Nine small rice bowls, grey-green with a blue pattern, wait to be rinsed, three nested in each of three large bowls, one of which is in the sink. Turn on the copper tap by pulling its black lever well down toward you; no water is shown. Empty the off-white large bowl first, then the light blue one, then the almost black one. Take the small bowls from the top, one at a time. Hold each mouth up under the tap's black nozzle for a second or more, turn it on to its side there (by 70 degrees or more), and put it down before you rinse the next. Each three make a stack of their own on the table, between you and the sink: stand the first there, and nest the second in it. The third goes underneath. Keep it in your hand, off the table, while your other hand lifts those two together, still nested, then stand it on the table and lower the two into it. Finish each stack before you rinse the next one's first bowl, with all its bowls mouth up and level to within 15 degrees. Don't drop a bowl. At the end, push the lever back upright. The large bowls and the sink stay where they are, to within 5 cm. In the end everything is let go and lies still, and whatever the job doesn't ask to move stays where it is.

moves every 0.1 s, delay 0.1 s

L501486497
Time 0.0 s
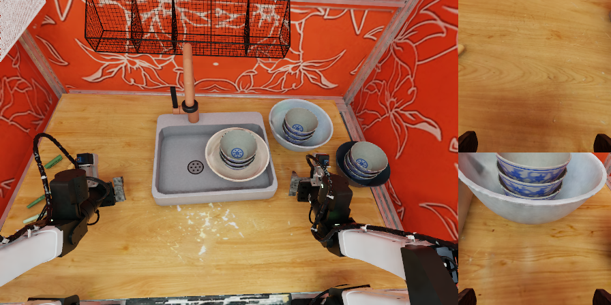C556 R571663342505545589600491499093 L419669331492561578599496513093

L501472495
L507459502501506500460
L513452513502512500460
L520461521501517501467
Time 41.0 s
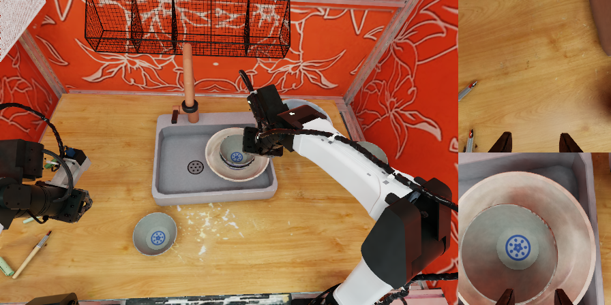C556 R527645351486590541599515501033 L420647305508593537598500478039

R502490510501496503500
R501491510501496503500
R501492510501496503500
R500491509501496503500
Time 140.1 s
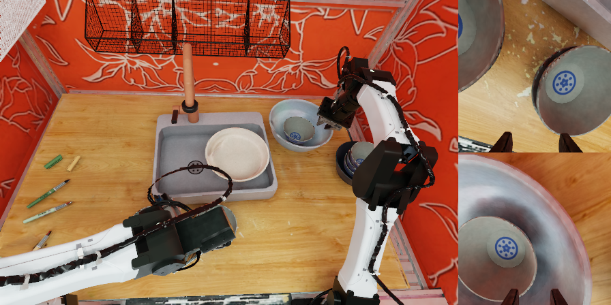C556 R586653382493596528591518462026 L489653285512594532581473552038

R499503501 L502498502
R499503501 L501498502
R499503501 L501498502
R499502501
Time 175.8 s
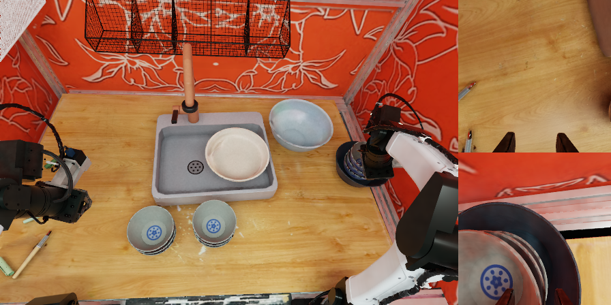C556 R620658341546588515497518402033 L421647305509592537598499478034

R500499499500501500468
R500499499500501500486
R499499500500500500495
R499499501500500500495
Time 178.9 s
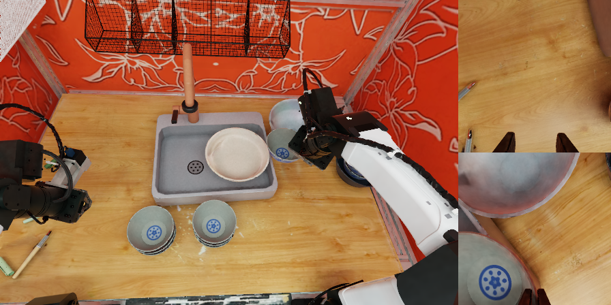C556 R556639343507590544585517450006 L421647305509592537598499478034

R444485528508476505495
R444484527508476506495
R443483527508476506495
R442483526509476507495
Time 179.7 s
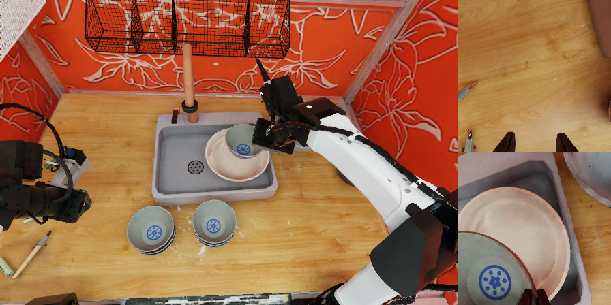C556 R529637350486589543597520490006 L421647305509592537598499478034

R440484521507476507495
R441485519507476507495
R455487515506482506495
R459489512505483506495
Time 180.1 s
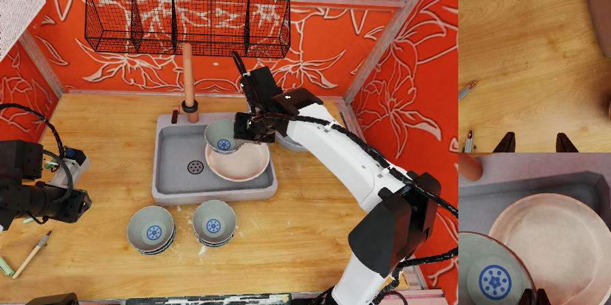C556 R515637354476588541597522510006 L421647305509592537598499478034

R462489510504484506495
R460489512505485506495
R464490509504486506495
R469494506504488506495
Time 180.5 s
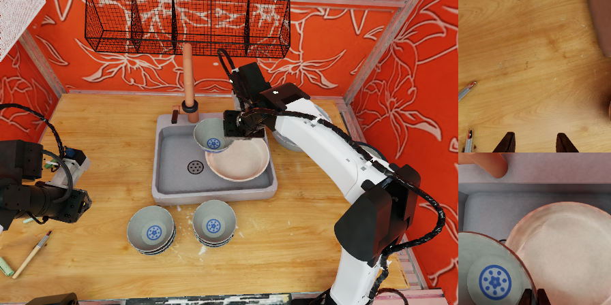C556 R508637356472588539595522521006 L421647305509592537598499478034

R473495506504490506495
R475496507504492506495
R474497508504493507495
R474497509504493507495
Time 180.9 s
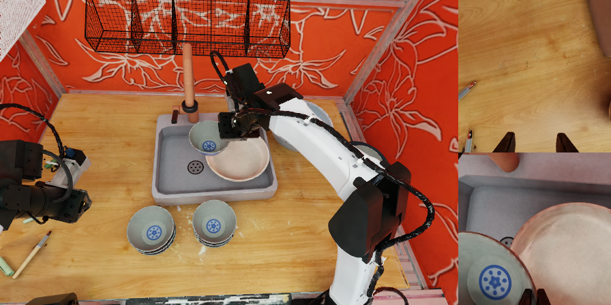C556 R506639355471589536594521525006 L421647305509592537598499478034

R473495510505493508495
R473494511506493508495
R474491511506493508495
R476489510506494508495
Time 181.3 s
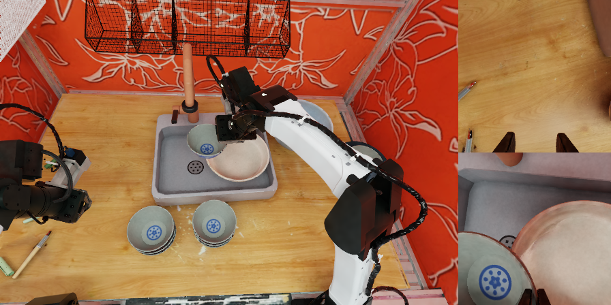C556 R504641355470589535594521527006 L421647305509592537598499478034

R478489510506495508495
R479487510506495508495
R479487510506495508495
R479487509506495508495
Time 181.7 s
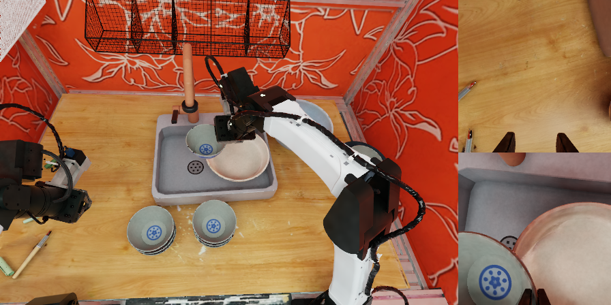C556 R503641356469589534593522529006 L421647305509592537598499478034

R482488509505496507495
R486490507504498505495
R492493505503499503495
R498498502
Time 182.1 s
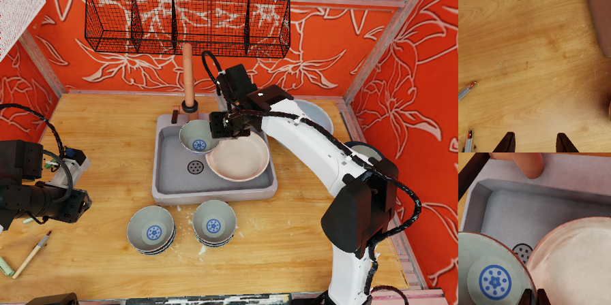C556 R498638357462585537591526533006 L421647305509592537598499478034

hold
R502501500
R502502499
R502502499
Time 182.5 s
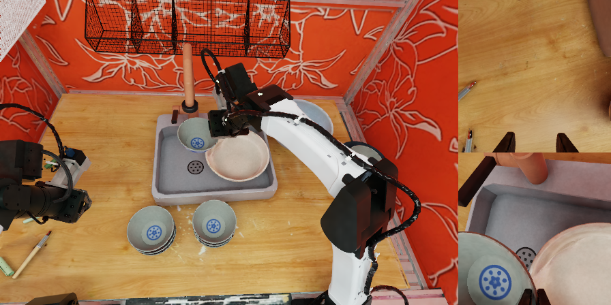C556 R498638358462584537591527533006 L421647305509592537598499478034

R502502499
R502502499
R502502499
R502502499
R502502499
R502502499
R502502499
R502502499
R502502499
R502501499
R502497499507500499495
R502493498515500498495
R501485497523500498495
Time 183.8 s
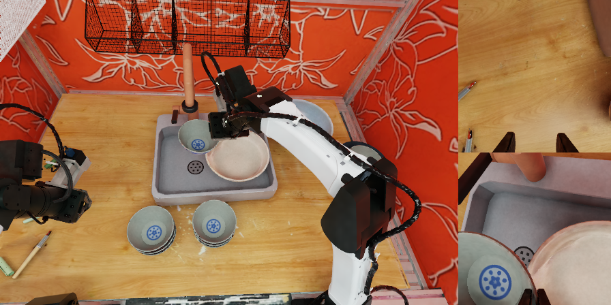C556 R500644356465586537592523533006 L421647305509592537598499478034

R495466501531499501495
R492451509536499503495
R492447513538500504495
R494452514538501503495
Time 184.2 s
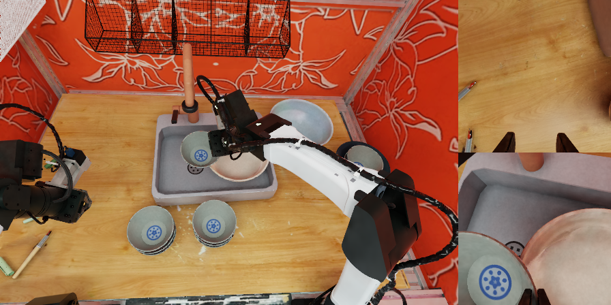C556 R500642352466577554591513540006 L421647305509592537598499478034

R496457512537501503495
R496457511537501503495
R495453511537501503495
R495449511539502504495
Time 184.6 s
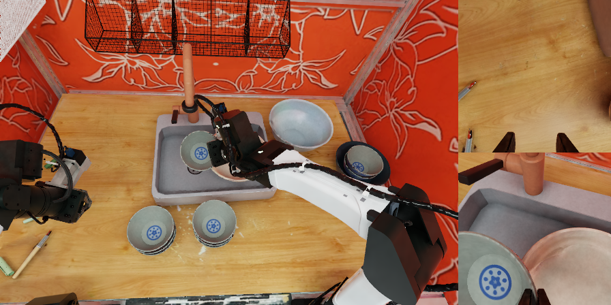C556 R500642351466563570590499544006 L421647305509592537598499478034

R495446509539502505495
R496446508539502506495
R497444507539502506495
R498443506540502506495
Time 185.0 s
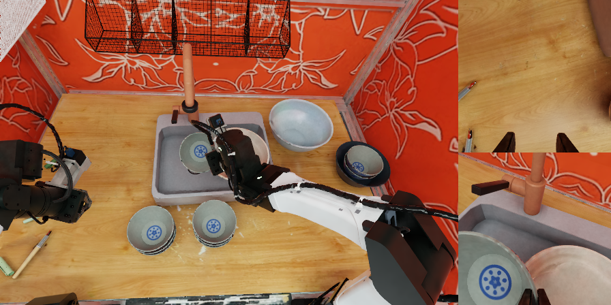C556 R499641351465543583588485545006 L421647305509592537598499478034

R498442504540502507495
R499443503540502507495
R499447502539502507495
R499455500538502506495
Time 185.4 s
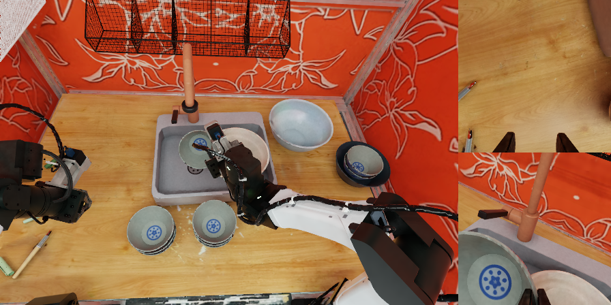C556 R498634350463517591587472541006 L421647305509592537598499478034

R500460497537502506495
R501460494537501506495
R502457493537501507495
R503457493530501508495
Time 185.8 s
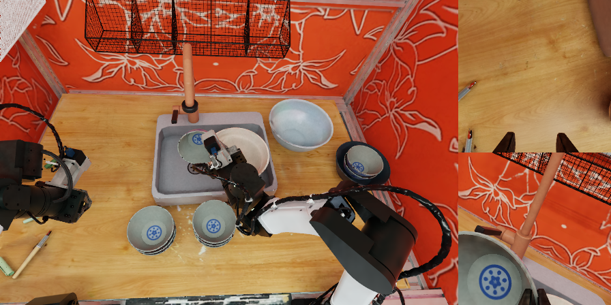C556 R497634350462494592586460532006 L421647305509592537598499478034

R504459493522500509495
R504462493516500509496
R503469494512500508495
R515480488501502508496
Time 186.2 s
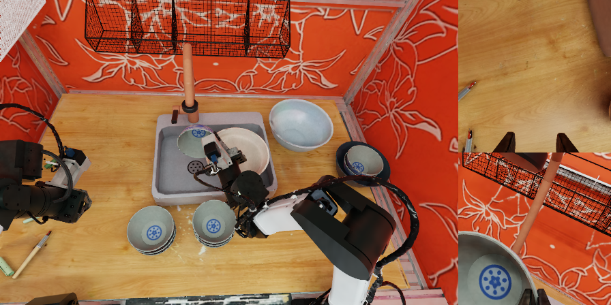C556 R498629350463480591587459526006 L421647305509592537598499478034

R526488481492504509496
R536493475484505511496
R539491475481507513496
R539497476478508514496
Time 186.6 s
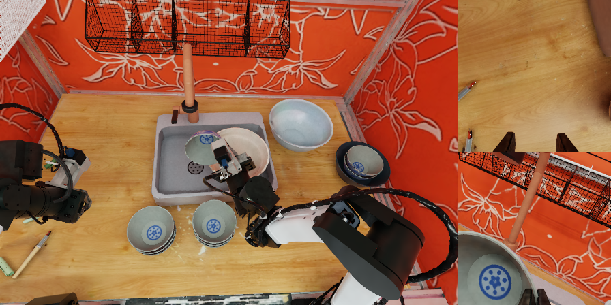C556 R507628343466490594589465528006 L421647305509592537598499478034

R538510477475509512496
R536522477472509509496
R536529476471509508496
R536532474470509507496
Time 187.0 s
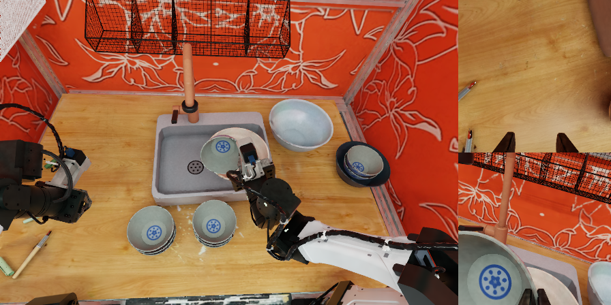C556 R518627336473508596594481528006 L421647305509592537598499478034

R536534472470509506496
R537535470470509506496
R537536470470509506496
R536536470470509506496
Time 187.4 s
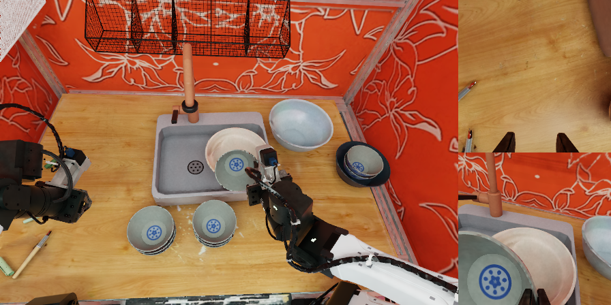C556 R528635327477532592596493527006 L421647305509592537598499478034

R535536470471509506496
R533533471471509507496
R531530471472509508496
R528527472473509508496
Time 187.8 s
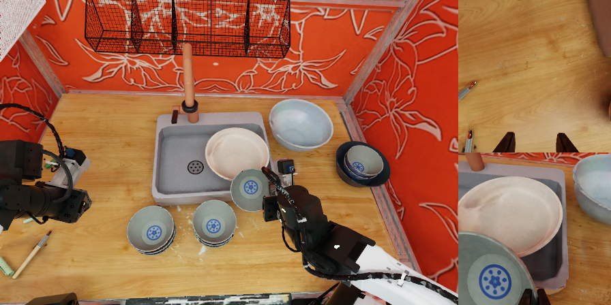C556 R539646319483557580598502520006 L421647305509592537598499478034

R526526472474508508496
R524526472475508508496
R523526473476507508496
R514517480483505507496
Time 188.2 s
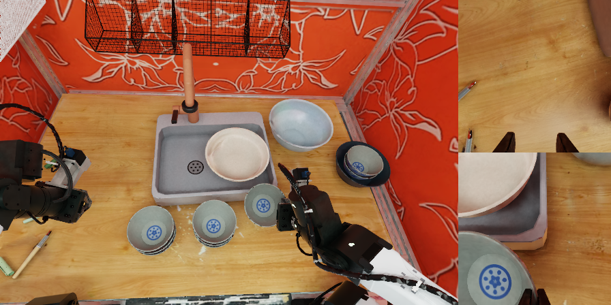C556 R548656312486575565599510509006 L421647305509592537598499478034

R511517481484504506496
R509518483485503506496
R511520483485504505496
R509517486488503503496
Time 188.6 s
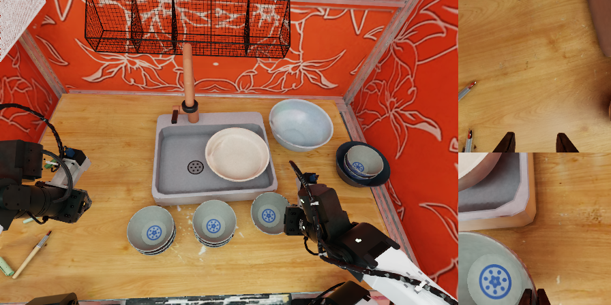C556 R552660309485582555599516503006 L421647305509592537598499478034

R505519487489501502496
R503518489491501501496
R504518491492501501496
R504515492494501501496
